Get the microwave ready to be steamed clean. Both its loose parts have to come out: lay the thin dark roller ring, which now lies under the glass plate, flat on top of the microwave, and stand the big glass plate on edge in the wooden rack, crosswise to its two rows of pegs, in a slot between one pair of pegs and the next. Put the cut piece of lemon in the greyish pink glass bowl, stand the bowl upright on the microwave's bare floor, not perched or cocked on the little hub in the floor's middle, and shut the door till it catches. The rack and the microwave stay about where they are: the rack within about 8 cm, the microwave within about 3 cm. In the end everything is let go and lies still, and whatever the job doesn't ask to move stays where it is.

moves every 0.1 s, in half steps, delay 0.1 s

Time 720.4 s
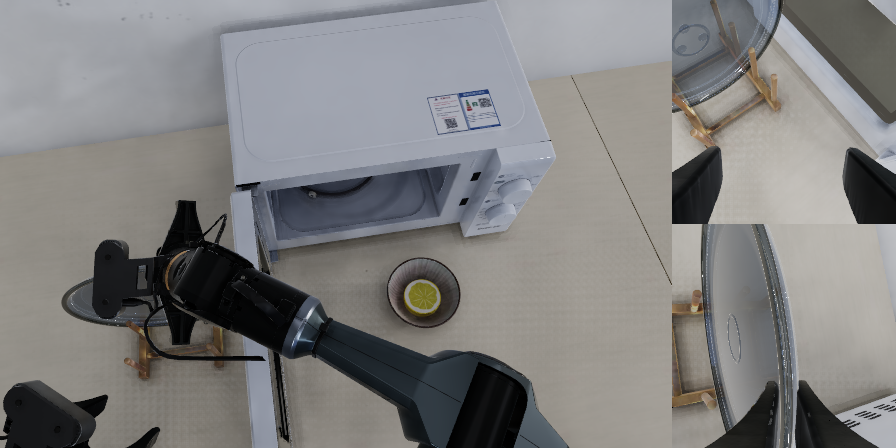C566 R445666310456582536503461592008 L440665264531578555587500451066

R504502501
R502502500
R502502498
hold
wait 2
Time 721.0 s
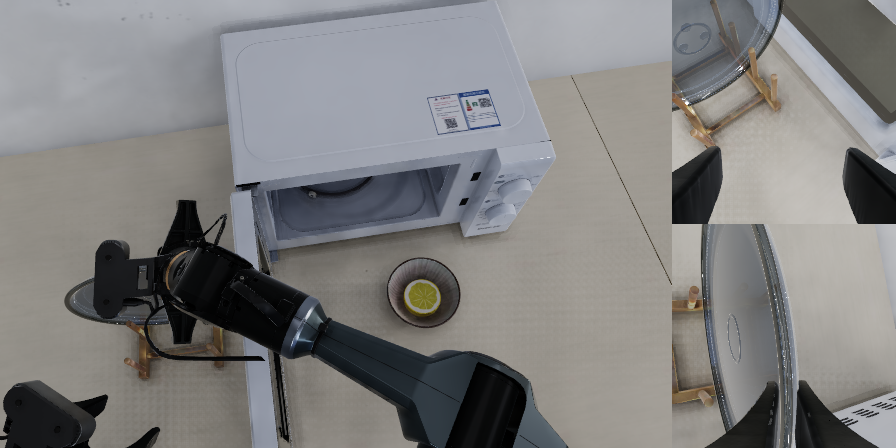C566 R445666310457583536502461592008 L440665264531578555587500451066

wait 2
R500504500500500500515
R498508502500500498515
R498506508500500500511
R504526511497500493500
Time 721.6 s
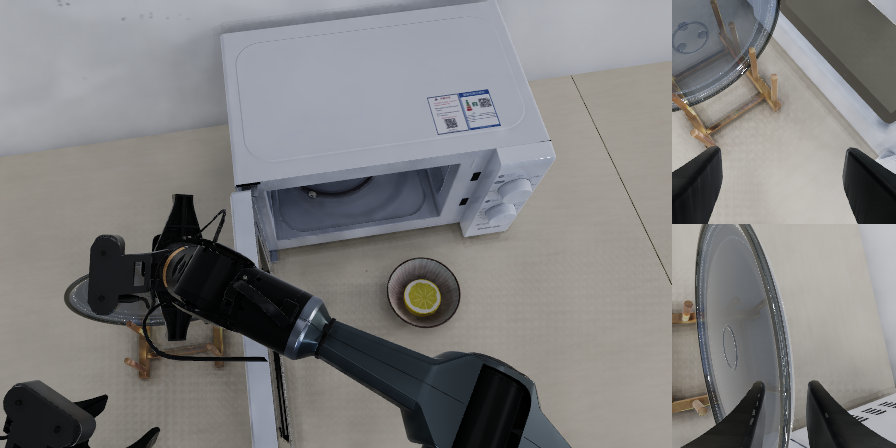C566 R444661311452579539505458591021 L440665264531578555587500451066

R507548518493500486500
R507556524491498484500
R512568523490500480500
R515576515488500477500
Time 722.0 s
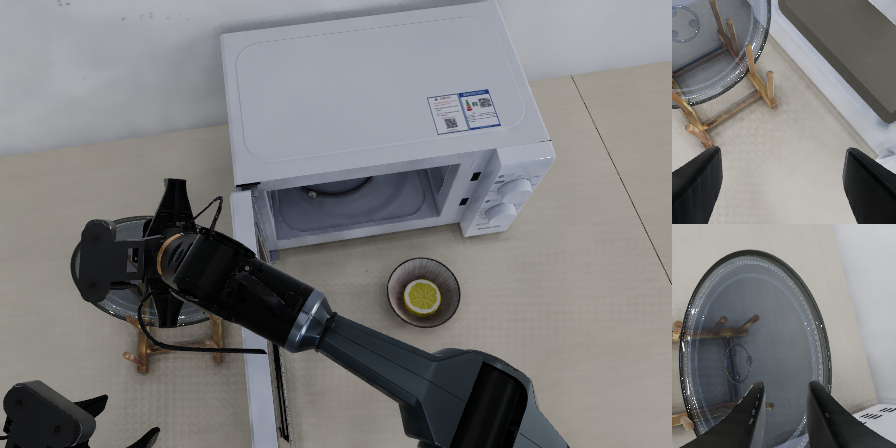C566 R442657314449576541506456590022 L440665264531578555587500451066

R516578503488500477538
R516574499488498479538
R517572497488500479524
R517572497488500479500
